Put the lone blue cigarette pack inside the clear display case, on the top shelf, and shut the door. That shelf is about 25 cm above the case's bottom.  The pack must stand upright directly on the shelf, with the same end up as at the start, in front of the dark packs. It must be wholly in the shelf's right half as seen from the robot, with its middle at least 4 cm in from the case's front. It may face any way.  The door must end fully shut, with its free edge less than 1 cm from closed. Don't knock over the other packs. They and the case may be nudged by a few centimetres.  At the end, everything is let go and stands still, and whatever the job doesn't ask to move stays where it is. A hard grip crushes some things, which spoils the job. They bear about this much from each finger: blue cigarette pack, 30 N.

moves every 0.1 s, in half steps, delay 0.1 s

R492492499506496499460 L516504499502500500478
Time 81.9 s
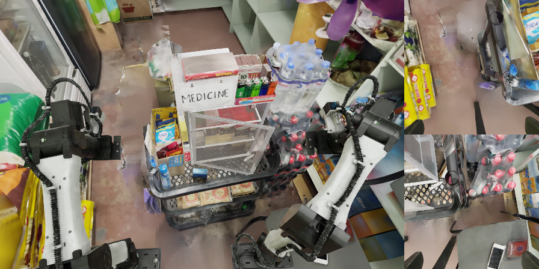C555 R592647344497588547600501504094 L426649339499588547600499503094

R485486495512492498460 L535510497504502501478
R471474493523486498476 L560516493508502499489
R459454491535480496495 L574512492514500500500
R459446493537480496500 L562500492518496501500
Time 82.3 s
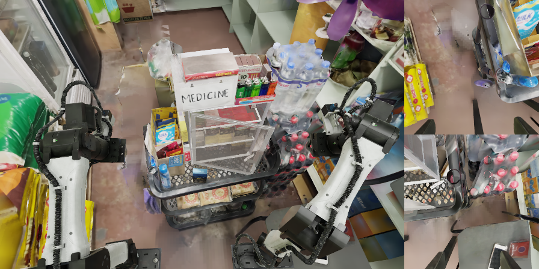C555 R589648343496587550600501507051 L435654338502589545600499497073

R457442493541478495500 L559498497520492499500
R456446497541476496500 L559504501520490499500
R460454500537476498500 L552506502518490499500
R460448500539474496500 L559504501518490499500
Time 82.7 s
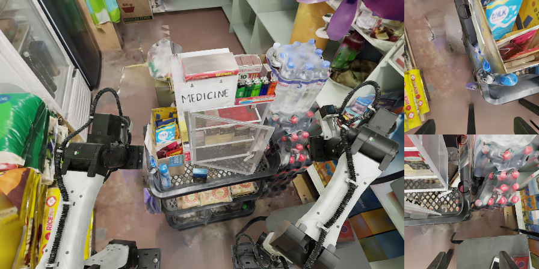C555 R584642340493578562599498514051 L448657336504587549600500493073

R456446499543474495500 L560502504523488498500
R458450499539476496500 L552500504521488497500
R454444497541474495500 L554504505521488497500
R452440498543472495500 L556502507523486496500
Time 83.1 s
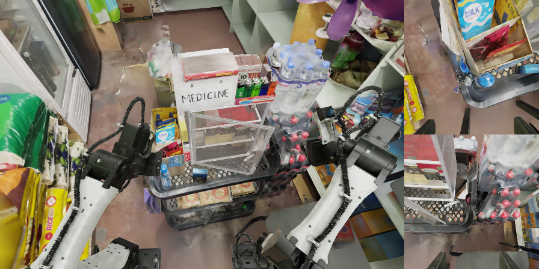C555 R579637339488569572597494522051 L459660335504585553600501492073

R458448497539476496500 L550502506521488497500
R452446496541474495500 L554506507521488495500
R448440494545472495500 L555510511521488495500
R454446495539474494500 L545512511519488495500
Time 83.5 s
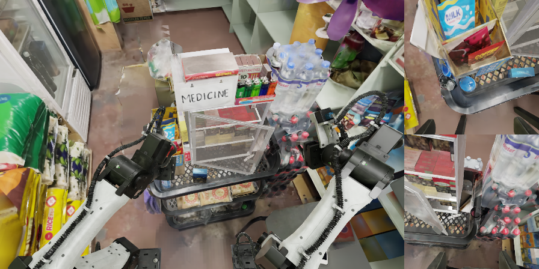C555 R574633338482557580595489529051 L470663334504581558600502490073

R453442492541474495500 L550520516517490495500
R449440492546472493500 L555528521519488497500
R457450493539476494500 L545526521517490497500
R451442490542474493500 L551534522515492496500
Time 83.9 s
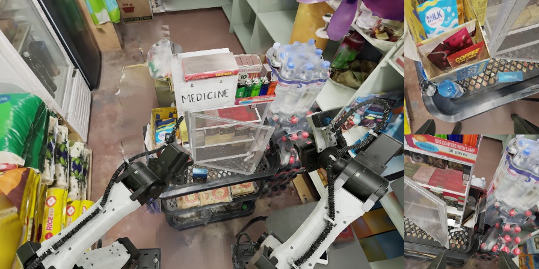C555 R569627337476545586592483535051 L480669334505578562599502489073

R447436489546470493500 L548536526517490495500
R457448491537474494500 L539526524515492496500
R452444486541474495500 L543538523515494496500
R448440486546472493500 L544540527517494495500
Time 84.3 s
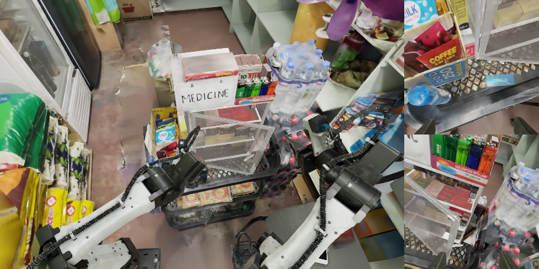C555 R564622336468531589588475540051 L486675336505576564599502490073

R456450485537476494500 L535532524515494496500
R454442484537476494500 L537534524513494496500
R458444485535476496500 L534528526515494494500
R458452485533478499500 L535532524515494494500
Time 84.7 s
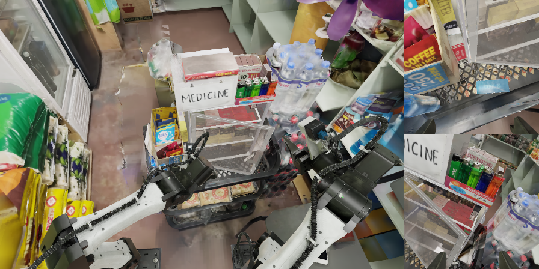C555 R559617335461518590584466543051 L492682338505574567599502490073

R464458486527482498500 L523524518511494498500
R466460486525482498500 L519516517511494496500
R468462487523482498500 L518510517511494496500
R466468486519482497500 L516516515511496498500
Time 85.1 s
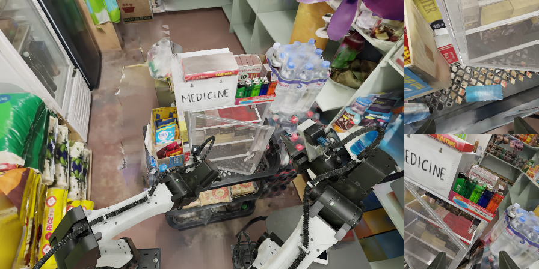C555 R555613334457508590582461542051 L496686340506572569599501490073

R468470487517484497500 L514518512508496499500
R470474487515486496500 L510518512508496499500
R472478485514488498500 L510514512508496499500
R474478486514488498500 L509514509508496499500
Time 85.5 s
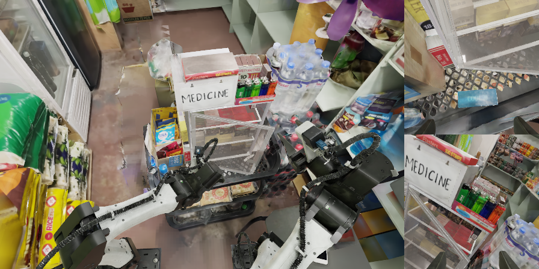C555 R553610333453503588580458543051 L498689341507571570599501489073

R474478486512488498500 L511514510506496499500
R476478488511488496500 L507510507506496501500
R480482489509490497500 L503506507506494501500
R483490489505492497500 L499502506506494501500
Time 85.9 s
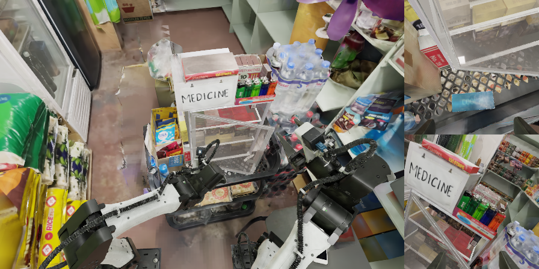C555 R552608333451499587578455543051 L499691341507571570599501489073

R485494490504494499500 L497500506506494499500
R485494490502494498500 L497500506504494501500
R485494490 L497502506504496501500
R487496492 L497502504
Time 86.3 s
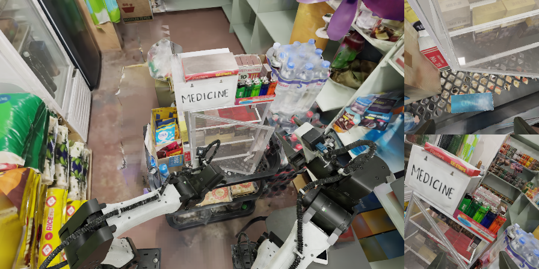C555 R551608332450498586578455544051 L499691342506570571599501490073

R491496494
R494496497
R498498498
hold
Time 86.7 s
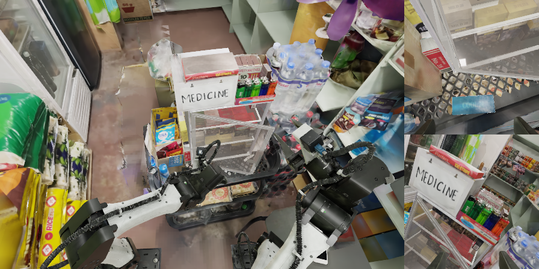C555 R550608332448498586577454545051 L499691342506569572600501491073

hold
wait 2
L500512502500498500500
L501522506
L500540512500494500500
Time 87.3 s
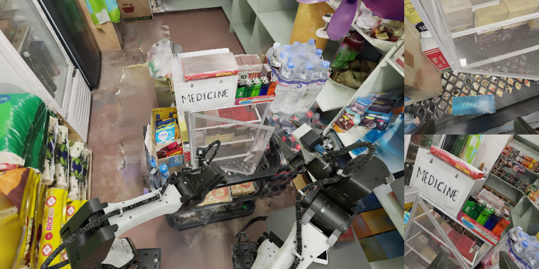C555 R550608332448498585577454546051 L499693342505569572600502491073

L501544516500494498500
L501532516502494498500
L503522519503496496500
L503514521505496495500
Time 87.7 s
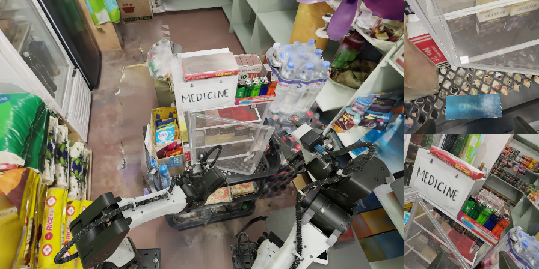C555 R550608332448498585577454546051 L500700343503570571600503492073

L500516522503496494500
L497514520
L497510518
L497508516
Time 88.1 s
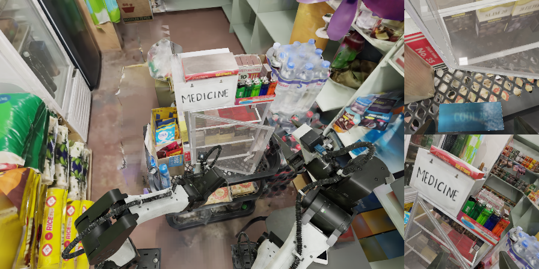C555 R550608332448498585576454546051 L500703345503569572600502494073

L497512516
L495516515
L497516516
L498512512
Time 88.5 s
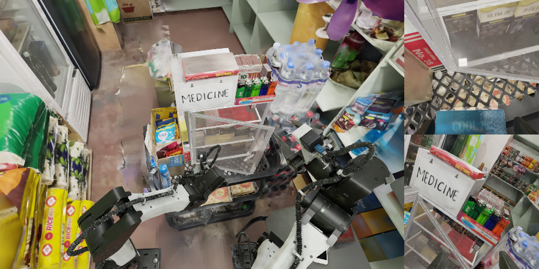C555 R550608332448498585576454546051 L500705346503569573600501495073

L498504510
L499502506
L497502506
L497502506
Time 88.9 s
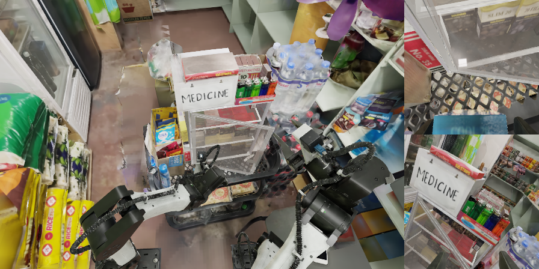C555 R550608332448498585576454546051 L500705347503568573600500495073

L497502506
L497502504
hold
hold
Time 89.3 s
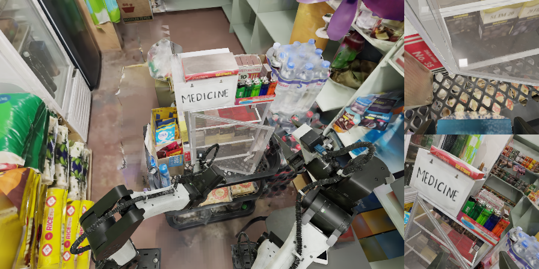C555 R550608332448498585576454545051 L500705347503569573600501495073

hold
hold
hold
hold
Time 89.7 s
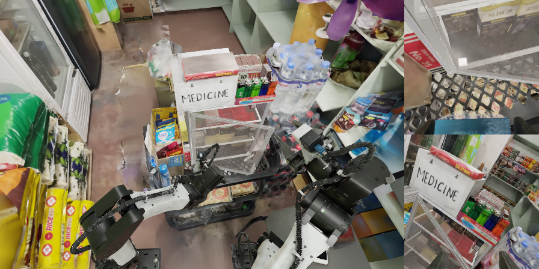C555 R550608332448498585576454545051 L500706347504569572600501494073

L500500500500500500495
L500498500500500500495
L500500500500500500494
L500498500502500500494
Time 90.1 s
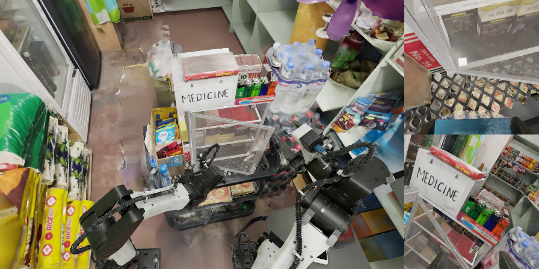C555 R550608332448498585576454545051 L500706347504569572600501494067

L500500500500500500494
L500500500500500500494
L500500500500500500494
L500500500500500500494
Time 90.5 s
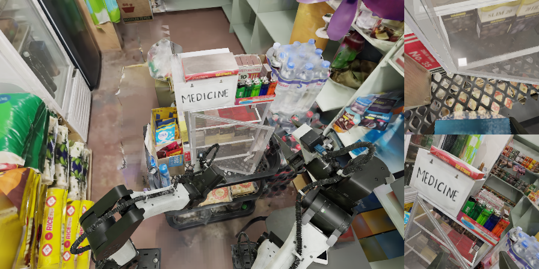C555 R550608332448498585576454545051 L500706347504569572600501494058

L500500500500500500494
L500500500500500500494
L500500500500500500494
L500500500500500500495
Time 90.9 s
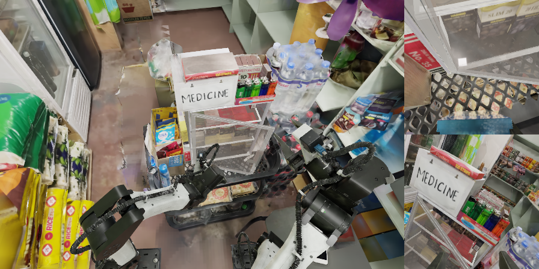C555 R550608332448498585576454545051 L500706347504569572600501494051

hold
hold
hold
L500500500500500500507
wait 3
L500480500
L500462500
L500426502
L499390504
L501358504
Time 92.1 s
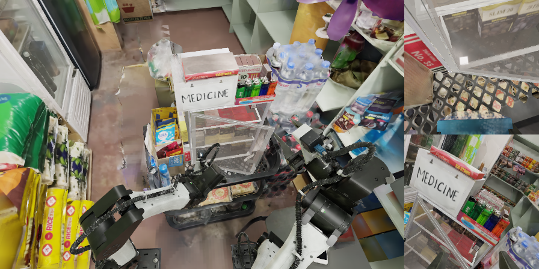C555 R550608332448498585576454545051 L500702347502570571600503494051

L502342502505502497500
L502348490502514500500
L501358480499524504500
L505368470497536506500
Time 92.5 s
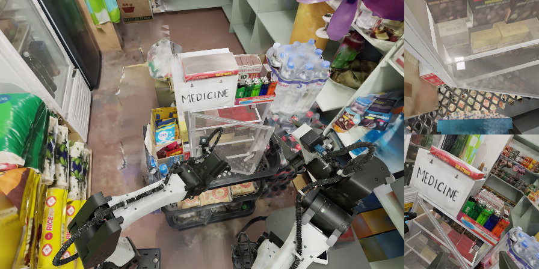C555 R550608332448498585576454545051 L503681349507568573599500490051

L512370465497544504500
L516370464498550502500
L520368461500554500500
L524358461505554495500
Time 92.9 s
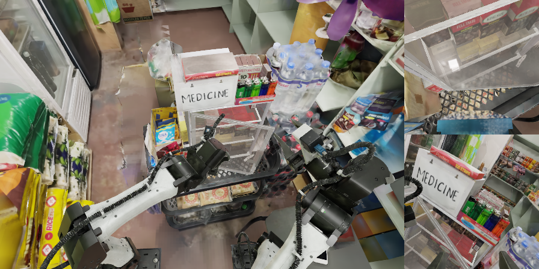C555 R550608332448498585576454545051 L506664346522569569595501469051

L527350458509552491500
L527340460515548484500
L525334459520542477500
L522334461523538473500
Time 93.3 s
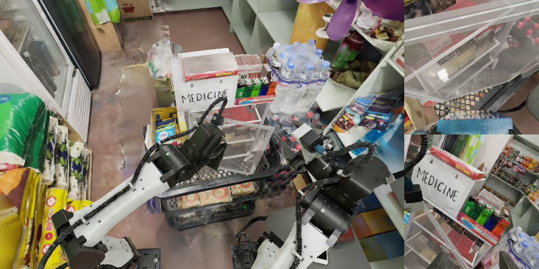C555 R550608332448498585576454545051 L512645344540564566586499449051

L522332461525536470500
L526328466525536468500
L529330468526536466500
L548350481523538467500
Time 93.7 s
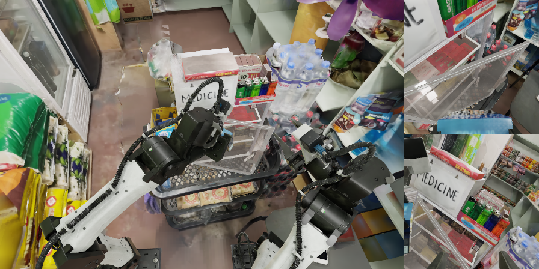C555 R550608332448498585576454545051 L517622341559548565576494436051

L568382495521542471500
L584428509514542478500
L585450516511540482500
L573448510511534480500
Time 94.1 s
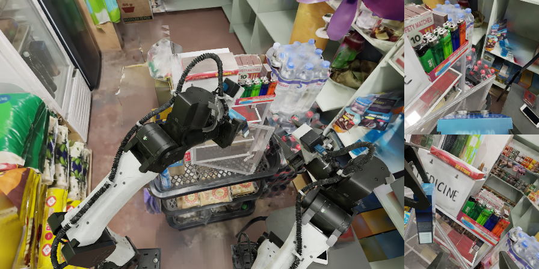C555 R550608332448498585576454545051 L527613344572541556564491424051

L549440498513526480500
L535432494514522478500
L531430495516520478500
L532434501513518480500
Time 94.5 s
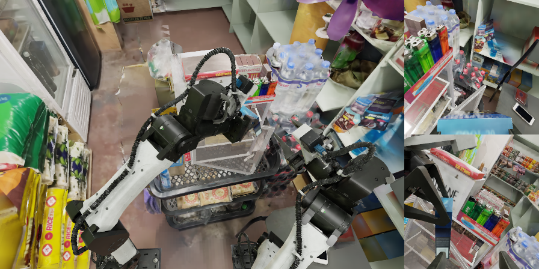C555 R550608332448498585576454545051 L534612346578538549557489418051

L530446501513516482500
L528452500511516483500
L523452498510514485500
L523448498511514483500
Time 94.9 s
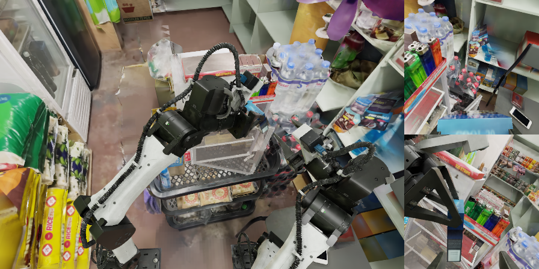C555 R550608332448498585576454545051 L538612348582536545552488416051

L521446497513514484500
L517448495510512485500
L513448494510510485500
L508450491510508487500
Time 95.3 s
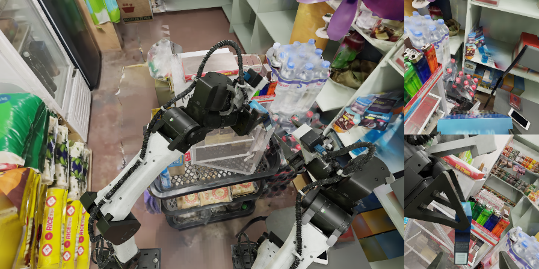C555 R550608332448498585576454545051 L540611349584534543549488414051

L504454490510506487500
L504454490510506487500
L504456490510506487500
L503458492510506489500
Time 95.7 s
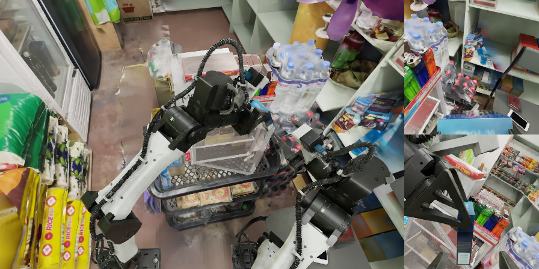C555 R550608332448498585576454545051 L541610348585532542548488413051

L501466494508504491500
L501480496505502495500
hold
L498506500
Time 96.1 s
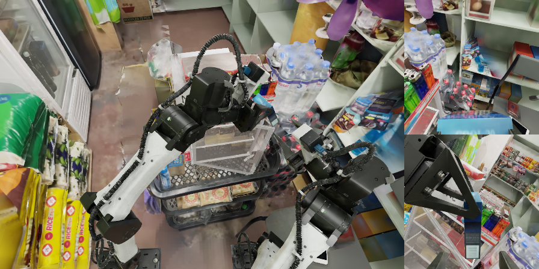C555 R550608332448498585576454545051 L541605347587526542546490412051

L498506500
L498508500
L498508500
L498508502
L498508500
L498508500
L498504500
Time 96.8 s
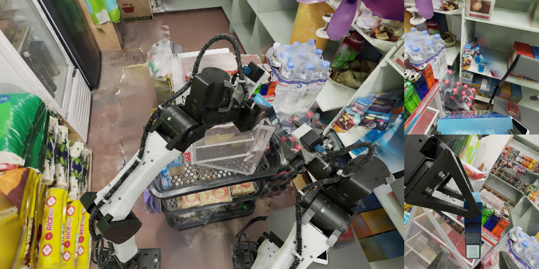C555 R550608332448498585576454545051 L541606348587527542546489412051

hold
L498496498
L498496498
L498496498
L498496498
L498496498
L498496498
L498496500
R496502510 L498496498
R493506517 L498496498
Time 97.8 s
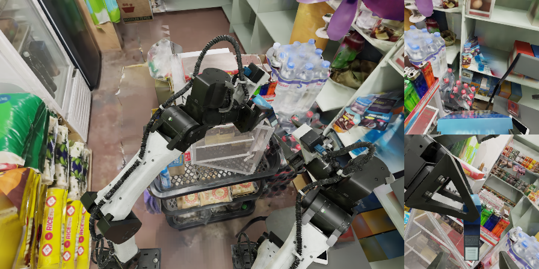C555 R550608332448498585576454546051 L541606348587528542546489412051

R489512533 L498496498
R495518544500504502500 L498496500
R507520544499508504500 L498496498
R516524549497512504500 L498496500
